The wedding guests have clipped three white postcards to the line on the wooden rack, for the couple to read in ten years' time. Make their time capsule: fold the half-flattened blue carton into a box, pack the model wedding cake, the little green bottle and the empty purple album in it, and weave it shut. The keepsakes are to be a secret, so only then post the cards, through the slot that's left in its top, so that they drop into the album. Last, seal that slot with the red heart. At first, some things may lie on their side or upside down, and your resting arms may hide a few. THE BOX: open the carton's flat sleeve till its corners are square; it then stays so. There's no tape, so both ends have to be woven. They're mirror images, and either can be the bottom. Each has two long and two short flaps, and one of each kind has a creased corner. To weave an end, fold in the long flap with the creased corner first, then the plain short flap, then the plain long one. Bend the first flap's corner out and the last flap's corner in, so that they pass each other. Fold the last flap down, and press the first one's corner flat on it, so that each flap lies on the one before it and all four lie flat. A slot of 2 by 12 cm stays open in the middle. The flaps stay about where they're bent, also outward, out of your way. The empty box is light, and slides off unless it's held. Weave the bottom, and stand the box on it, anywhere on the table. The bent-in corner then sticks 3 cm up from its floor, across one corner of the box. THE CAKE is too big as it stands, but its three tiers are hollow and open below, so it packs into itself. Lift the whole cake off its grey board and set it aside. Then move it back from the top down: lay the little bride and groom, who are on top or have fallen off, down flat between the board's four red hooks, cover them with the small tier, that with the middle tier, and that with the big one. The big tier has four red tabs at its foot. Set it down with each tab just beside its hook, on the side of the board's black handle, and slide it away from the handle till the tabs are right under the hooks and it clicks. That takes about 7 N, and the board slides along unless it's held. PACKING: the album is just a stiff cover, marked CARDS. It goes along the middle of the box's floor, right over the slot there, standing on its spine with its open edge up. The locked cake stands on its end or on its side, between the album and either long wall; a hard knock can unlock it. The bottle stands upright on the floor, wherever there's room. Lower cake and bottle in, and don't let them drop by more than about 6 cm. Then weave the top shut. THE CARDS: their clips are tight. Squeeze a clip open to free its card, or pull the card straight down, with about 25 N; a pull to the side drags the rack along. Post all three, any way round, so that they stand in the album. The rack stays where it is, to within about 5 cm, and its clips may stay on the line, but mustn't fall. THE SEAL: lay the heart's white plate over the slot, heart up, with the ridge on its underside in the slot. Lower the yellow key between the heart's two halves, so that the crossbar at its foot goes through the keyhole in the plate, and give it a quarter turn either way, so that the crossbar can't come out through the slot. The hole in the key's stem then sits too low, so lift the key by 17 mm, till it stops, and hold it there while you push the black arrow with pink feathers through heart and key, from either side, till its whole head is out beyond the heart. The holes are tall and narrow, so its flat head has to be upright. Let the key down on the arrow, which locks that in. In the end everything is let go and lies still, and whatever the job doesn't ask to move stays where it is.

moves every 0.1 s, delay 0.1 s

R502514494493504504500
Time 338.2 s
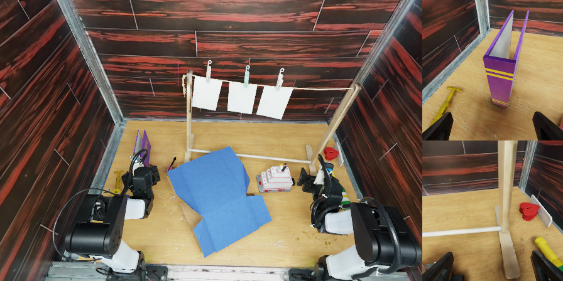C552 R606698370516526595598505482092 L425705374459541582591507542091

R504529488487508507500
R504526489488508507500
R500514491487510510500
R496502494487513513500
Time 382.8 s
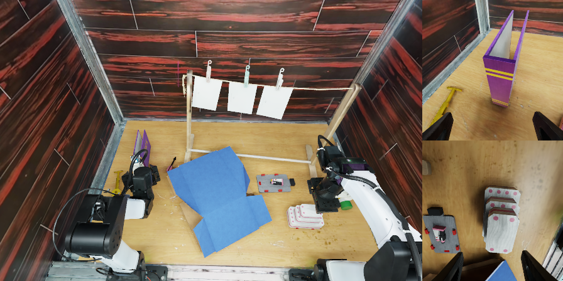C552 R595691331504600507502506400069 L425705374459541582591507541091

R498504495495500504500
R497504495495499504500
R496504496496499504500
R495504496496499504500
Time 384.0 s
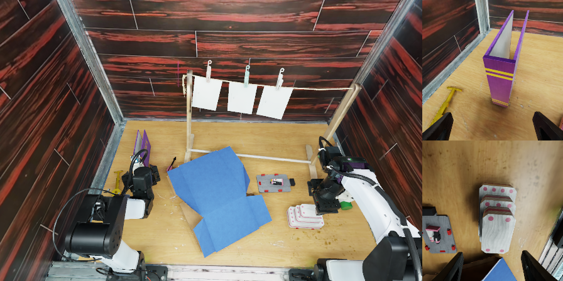C552 R594692330500600502502502400069 L425705374459541582591507541091

hold
R501512494499506500500
R501523488498511501500
R501524488499511501500
R500521495501509501500
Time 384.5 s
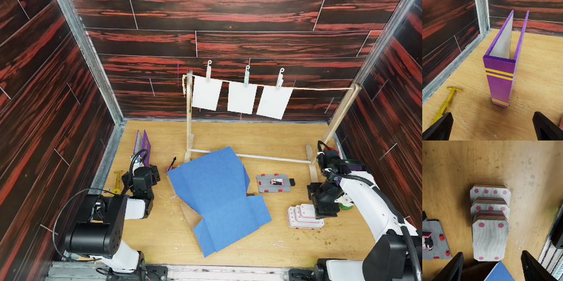C552 R594699325500600496497496400069 L425705374459541582591507541091

R499516504504505500500
R499518505503504500500
R500521500500503500500
R500521494497503500500
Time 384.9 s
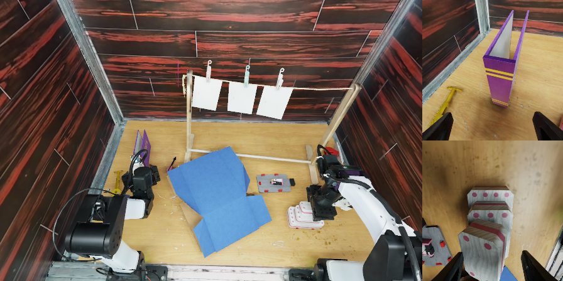C552 R594702329500600504494504400069 L425705374459541582591507541091

R499519488494502500500
R499514494497502500500
R500508500
R500505502
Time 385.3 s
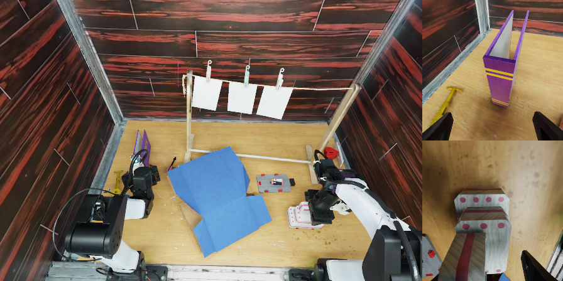C552 R594706326499600498493498400069 L425705374459541582591507541091

R499504502
R499503502
R500500506502501500500
R500497510504500500500
R500497509504500500493
R500497509503500500493
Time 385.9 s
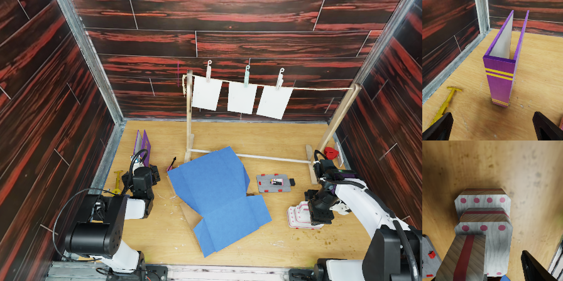C552 R594707326499600499493499400066 L425705374459541582591507541091

R500497507503500500487
R500497507503500500487
R500496506502500500487
R500496506502500500487
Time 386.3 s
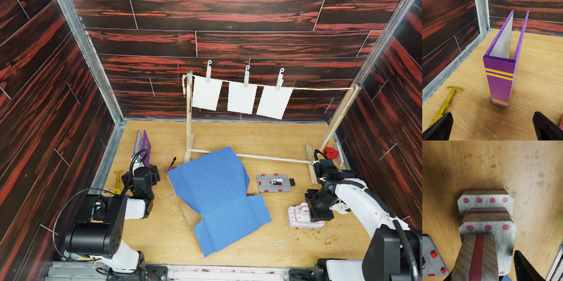C552 R594707327499600499493499400048 L425705374459541582591507541091

R499497505502500500487
R500498503501500500487
R500499501501500500487
R500499501500500500487
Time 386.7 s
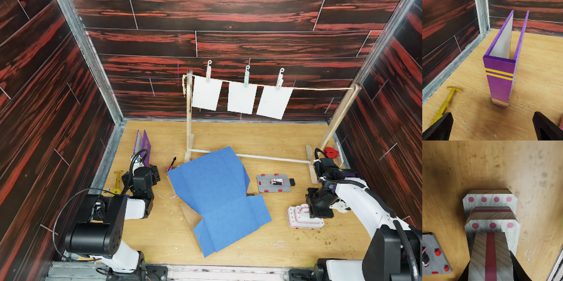C552 R594706328499600501493501400027 L425705374459541582591507541091

R499500500500500500487
R500500500500500500487
R500500500500500500487
R500500500500500500493
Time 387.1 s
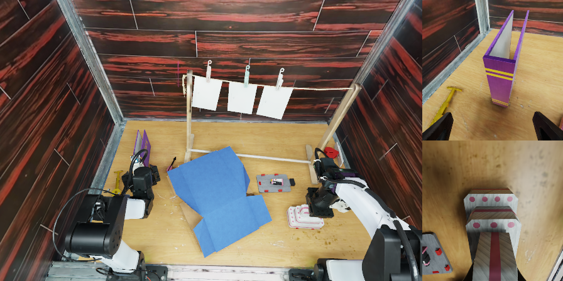C552 R594706328499600501493501400024 L425705374459541582591507541091

R500500500500500500493
R500500500500500500493
hold
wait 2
R500500499500500500514
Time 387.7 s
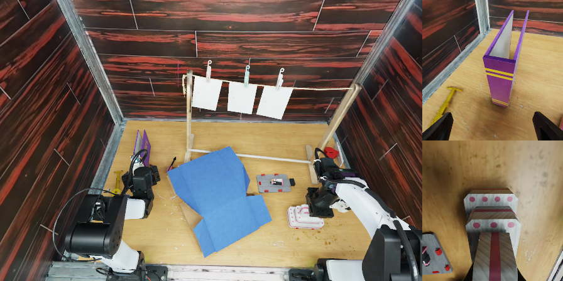C552 R594706328499600501493501400024 L425705374459541582591507541091

R500499499
R500498499500500500525
R500497499500500500516
R500494497499500500524
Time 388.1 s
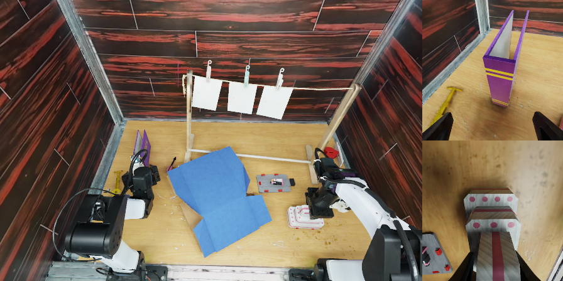C552 R594706328499600501493501400052 L425705374459541582591507541091

R500491495498500500516
R500484492497500500508
R500479489496500500500
R500474491497500500500
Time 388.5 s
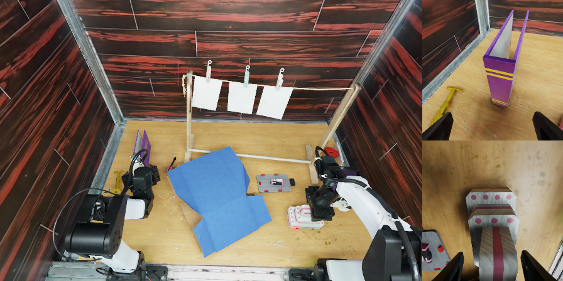C552 R594702328499600500493500400068 L425705374459541582591507541091

R500472493
R500476497500500500500
R500481499501500500500
R500490497
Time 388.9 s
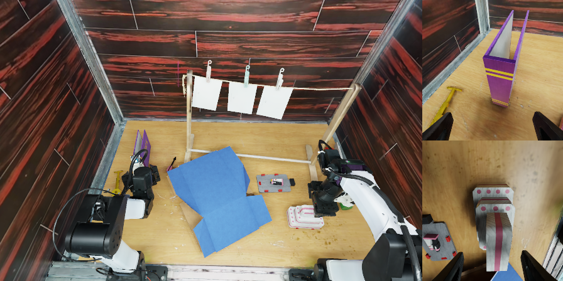C552 R594695329499600501493501400068 L425705374459541582591507541091

R500494495
R500496495
R500496496
R500496496
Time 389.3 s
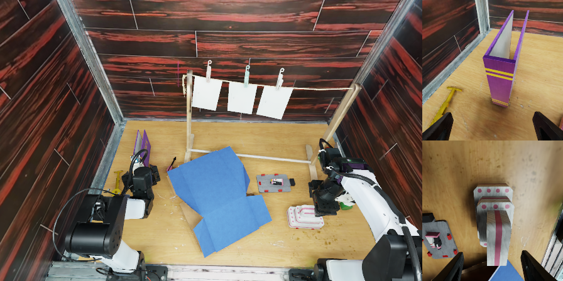C552 R594694329499600501493500400068 L425705374459541582591507541091

R500496497
R500497497
R500498498
hold
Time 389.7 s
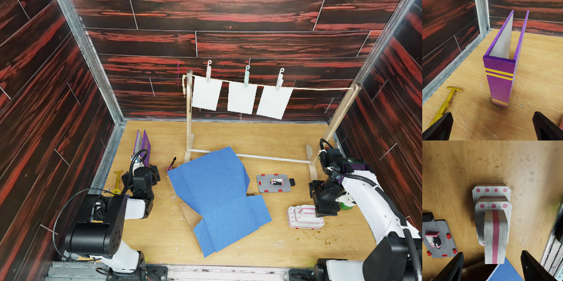C552 R594693328499600501493501400068 L425705374459541582591507541091

hold
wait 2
R500500500500491501500
R499500499499483502500
R499500499498477503505
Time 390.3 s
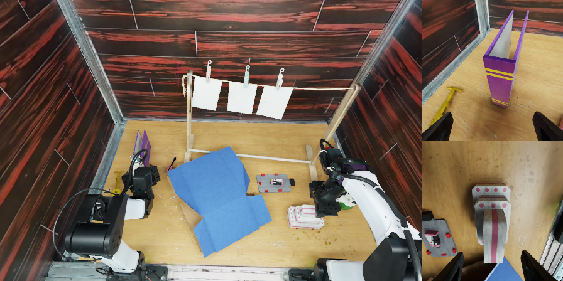C552 R594693328499600501498501400068 L425705374459541582591507541091

R500500500498473503505
R500500501497471503505
R500502501496470503500
R500503501495470503500
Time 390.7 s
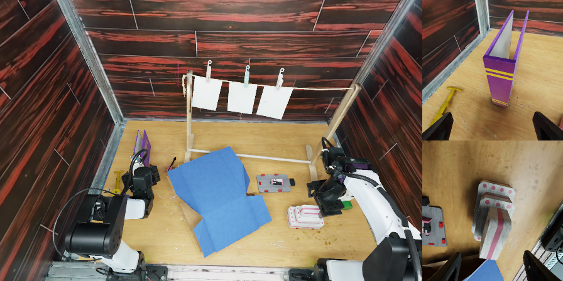C552 R594692329496600499523500403075 L425705374459541582591507541091

R500503500496470504500
R500503500496470504500
R500502500496470504500
R500502500496470503506
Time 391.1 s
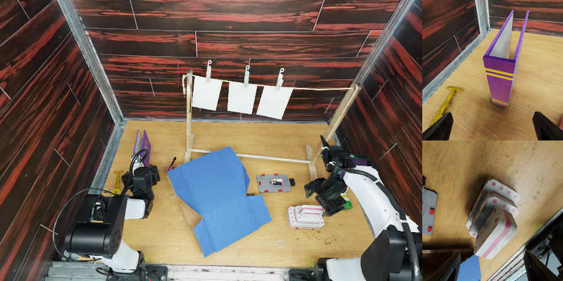C552 R594692329494600495549499413075 L425705374459541582591507541091

R500503500496470503506
R500503500496470503506
R500503500495470504500
R500503500495470504500
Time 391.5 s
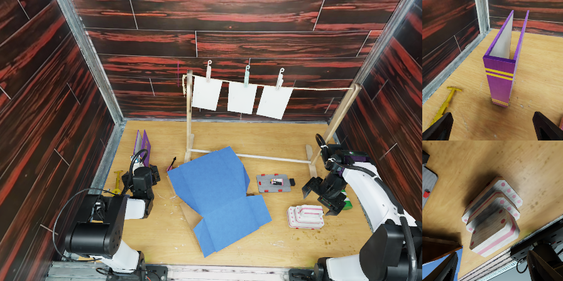C552 R593692329493599491571499429083 L425705374459541582591507541091

R500503500495470504500
R501503500496470504500
R501502500496469503500
R501502500496469503506
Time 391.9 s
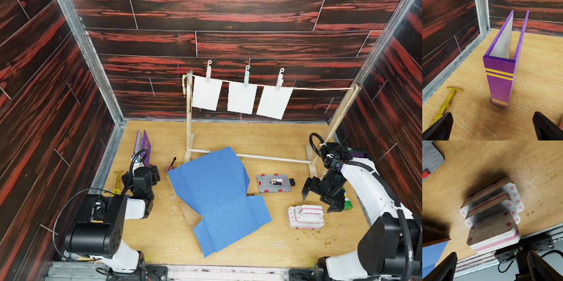C552 R593692330492599487587500451083 L425705374459541582591507541091

R501503500495469503506
R502503500495470502505
R502504500495469502500
R501503500496477501500
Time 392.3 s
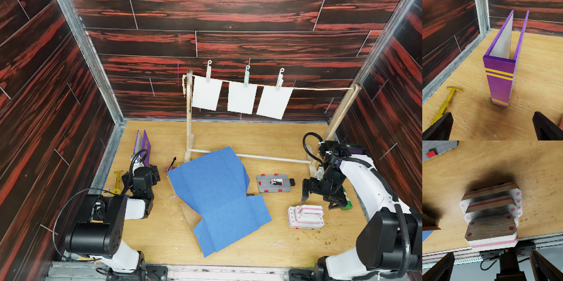C552 R593691330493598483597503476090 L425705374459541582591507541091

R500504500496484501500
R500504500497491500500
R500504500497494500500
R500504500497496499500
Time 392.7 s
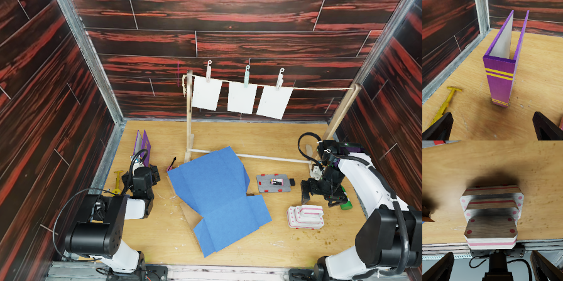C552 R593691330494598482599504487090 L425705374459541582591507541091

R500504500497497499500
R500504500497497499500
R500503500
hold
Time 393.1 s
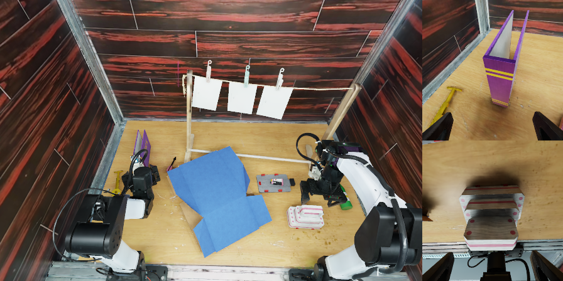C552 R593692330495598479599503489090 L425705374459541582591507541091

hold
hold
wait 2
R499507500493501500500
R499513501486501499500
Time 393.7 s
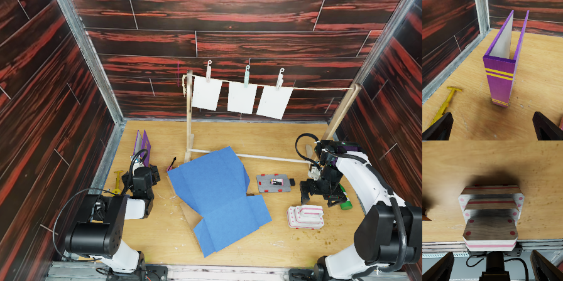C552 R593692330495597478599502490090 L425705374459541582591507541091

R499520500483501499500
R499521497483501499500
R499512494489501499500
R500508493495502499500
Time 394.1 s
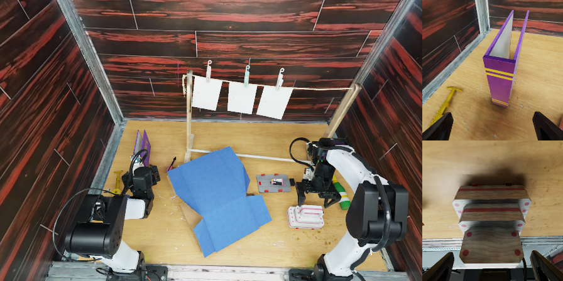C552 R593700331496592461600501491090 L425705374459541582591507541091

R500507492
R500509491
R500510491501502499500
R500509493502502499500
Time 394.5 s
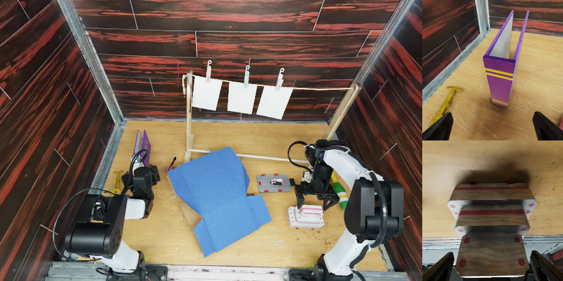C552 R592702329496591458600500491090 L425705374459541582591507541091

R500508495503502499500
R500506496504502499500
R500504497504502499500
R500501497503502499500
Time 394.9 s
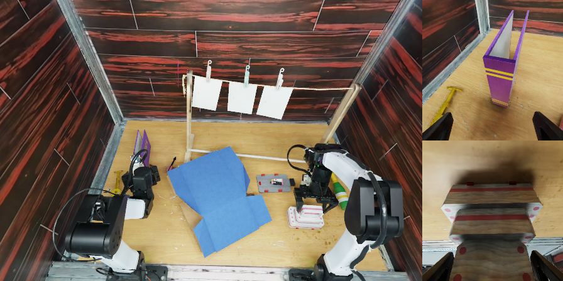C552 R592705328496591459600500491090 L425705374459541582591507541091

R500500498503502500500
R500499498
R500498498501501500500
R500496498500500500500
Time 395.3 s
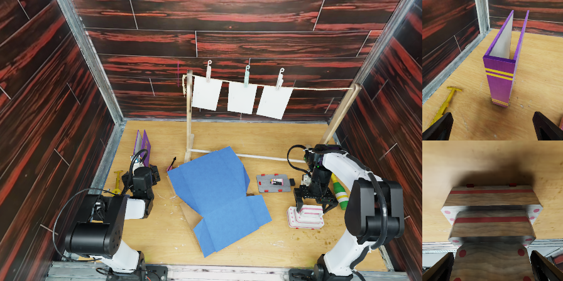C552 R592705328496591460600500491090 L425705374459541582591507541091

R500496498499500500495
R500497498499500500495
R500497498499500500494
R500497498499500500494
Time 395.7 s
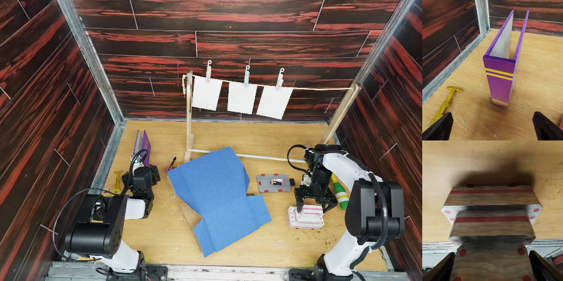C552 R592705328496592460600500491085 L425705374459541582591507541091

R500497498499500500494
R500497499500500500494
R500497499500500500494
R500498500500500500494
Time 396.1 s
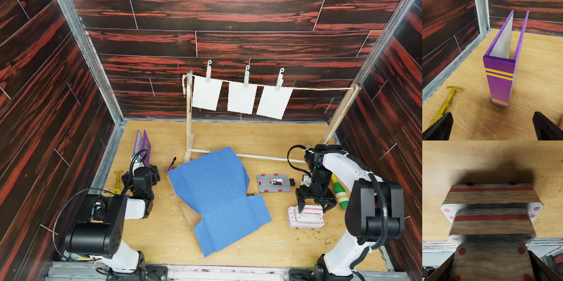C552 R592704327496591459600500491075 L425705374459541582591507541091

R500498501501500500494
R500499501501500500494
R500499501501500500495
R500500501500500500507
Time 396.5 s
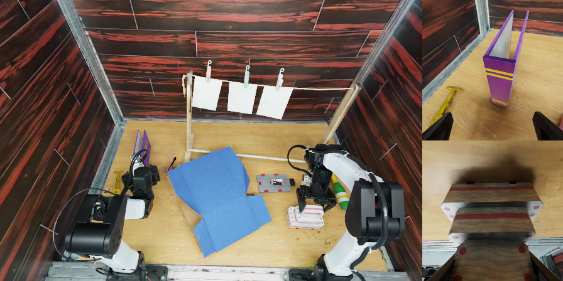C552 R592704327496591459600500491074 L425705374459541582591507541091

hold
hold
hold
hold
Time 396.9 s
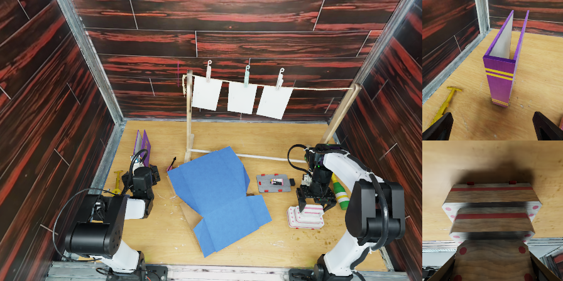C552 R592704328496591460600500491074 L425705374459541582591507541091

R500493496498500500500
R500484492496500500500
R498480504503501500500
R496479516511502500500
R493483528520502500500
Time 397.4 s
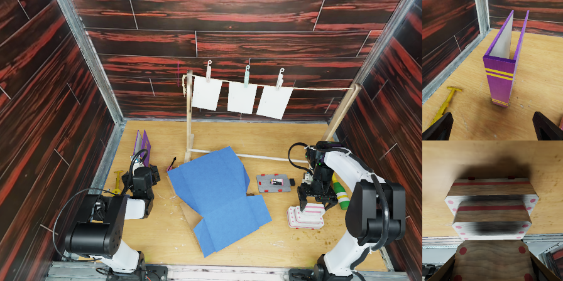C552 R592699329496592462600500490074 L425705374459541582591507541091

R491487535524502499500
R489494540528502499500
R488499545530503499500
R488504546532503499500
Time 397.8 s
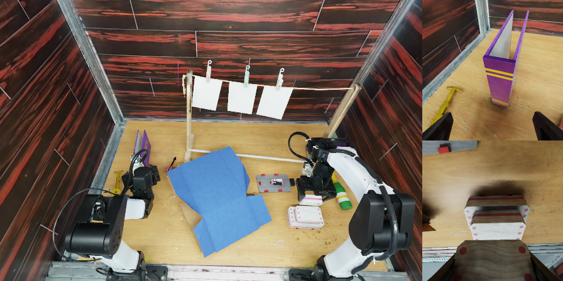C552 R589695338497599485600501490074 L425705374459541582591507541091

R489508544531504499500
R489510542532504499500
R489510544534504499500
R489508544535504499500
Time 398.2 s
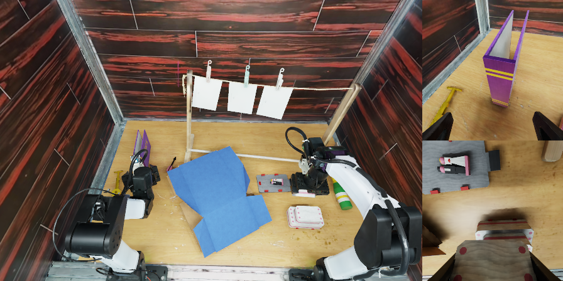C552 R586698345500600509599501490074 L425705374459541582591507541091

R489505546537504499500
R489502547538504499500
R489500547538504499500
R488495548539505500500
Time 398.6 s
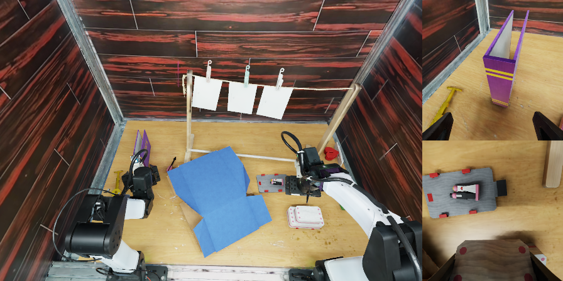C552 R583702351503594535599501490074 L425705374459541582591507541091

R488492549540505500500
R487487549541505501500
R487482549542505502500
R487477549543505502500
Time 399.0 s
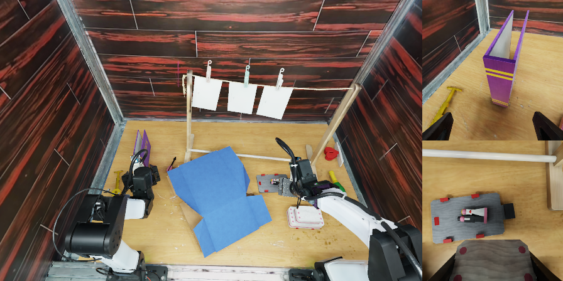C552 R579706358506581559599501490074 L425705374459541582591507541091

R487473548544505503500
R487472546543505504500
R487473543542505504500
R490482534537504503500
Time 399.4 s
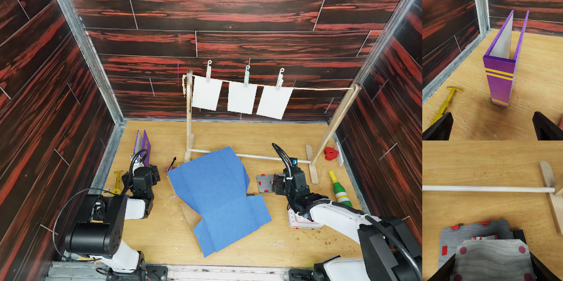C552 R575706367507560580599503489074 L425705374459541582591507541091

R492487526532503503500
R495489518527502503500
R497486514520502503500
R498484511516502503500
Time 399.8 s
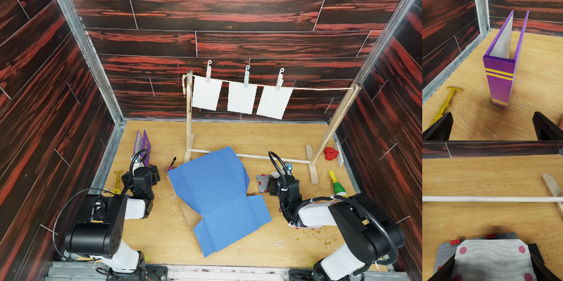C552 R573712370509547588599503489074 L425705374459541582591507541091

R499486508512501502500
R500493504508501501500
R501498501506501501500
R501500500505501501500
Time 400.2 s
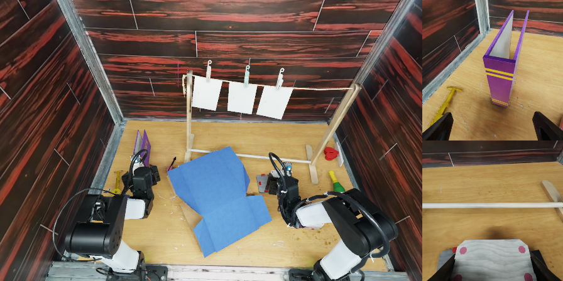C552 R573711372509544589599503489074 L425705374459541582591507541091

R501501500504501500500
R501501500504500500500
R500498501505500501500
R500496502505501501500
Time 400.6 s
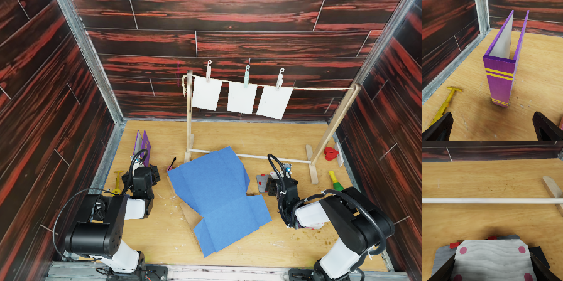C552 R573713371509545589599502489074 L425705374459541582591507541091

R500494502506501502500
R500493503506501502500
R501493503506501502500
R500493503506501502500
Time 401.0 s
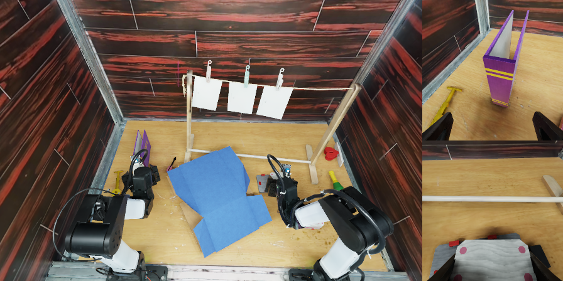C552 R573713371509546589599502489074 L425705374459541582591507541091

R500492503506501502500
R500491503506501502500
R499491504505500502500
R499493503504500501500
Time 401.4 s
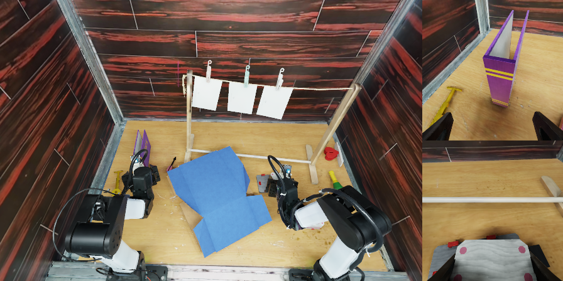C552 R573712371510543590599503488074 L425705374459541582591507541091

R499496502
hold
hold
hold
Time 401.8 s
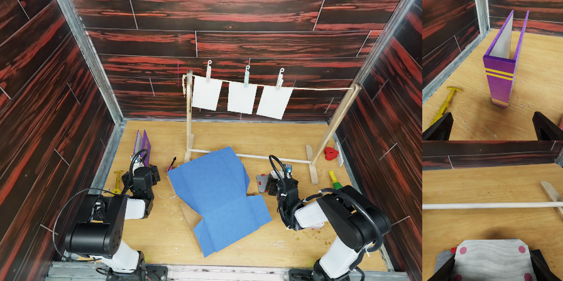C552 R573711372510540591599504488074 L425705374459541582591507541091

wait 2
R498503501
R496505502498501499500
R495506504497501499500
R495502506
R497501508500502501500
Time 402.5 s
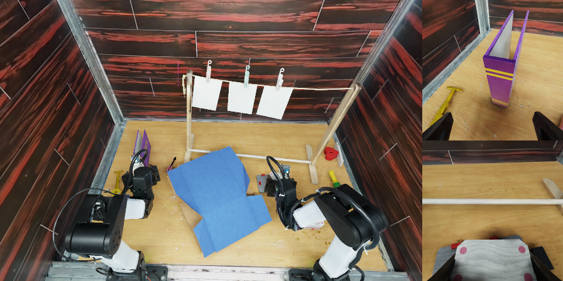C552 R572713372510542590599502488074 L425705374459541582591507541091

R498503507501502502500
R499506504
R499503503502501502500
R499500502502501502500
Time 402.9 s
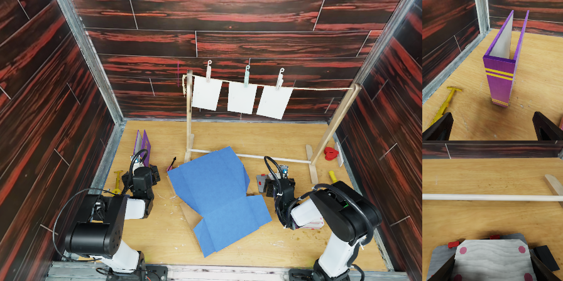C552 R572716372511544589599500488074 L425705374459541582591507541091

R500500500
R501503498
R502506497500501501500
R501505498
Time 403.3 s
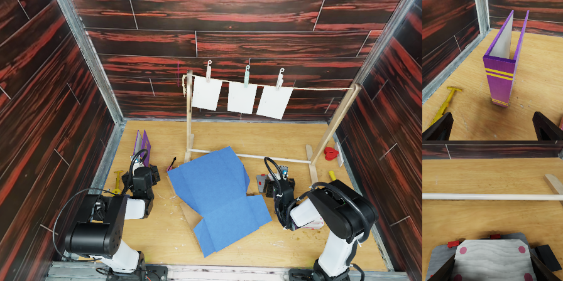C552 R572718371511544589599500488074 L425705374459541582591507541091

hold
R500500501
hold
hold
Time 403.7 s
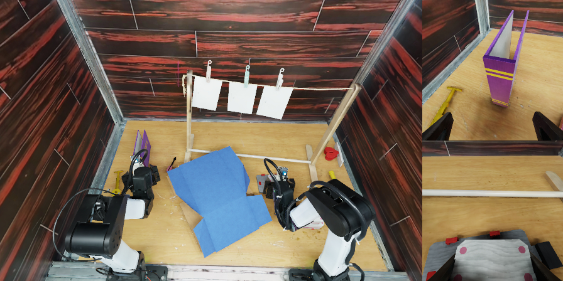C552 R572718371511544589599500488074 L425705374459541582591507541091

R500501501500495501500
R500501501500488501500
R498505501500485501500
R495506501500484501500
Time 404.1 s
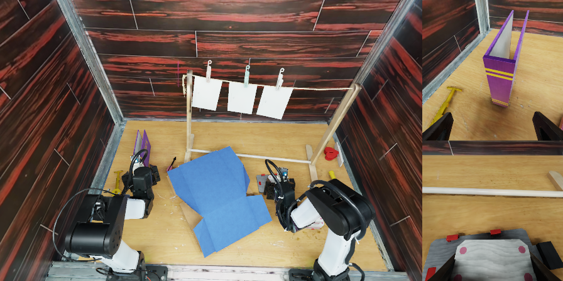C552 R573719371506544590600501493074 L425705374459541582591507541091

R491504501500487501500
R491504499499490500500
R490504498499493500500
R491504498499495499500
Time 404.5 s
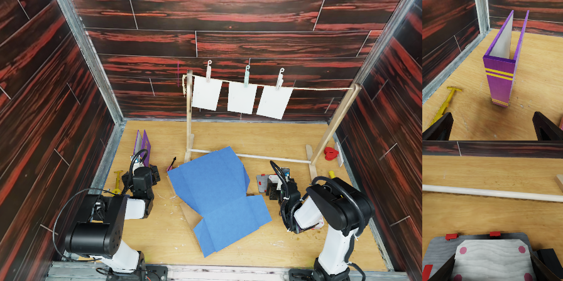C552 R573719371499542591600501500074 L425705374459541582591507541091

R493504498498496500500
R493504497498496500500
R495504498498497500500
R496504498498497500500
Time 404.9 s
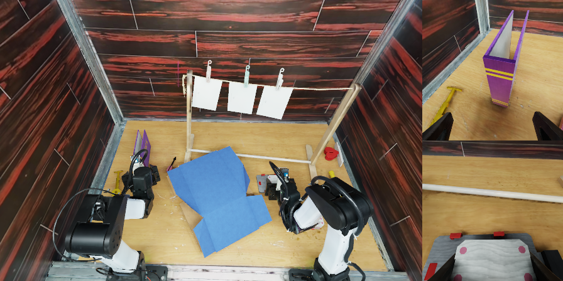C552 R571719371498542591600501502074 L425705374459541582591507541091

R496504498498497500500
R496504498498497500500
R496504498498498500500
R497504498
R497504498
R498504498
R498504498
R498504498
R498504498
R499503498
R499503498
R499503499
R500503499
R500503499
R500503499
R500503499
R500503499
R500500500500500500500
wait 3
R500500500500500500515
R500500500500500500515
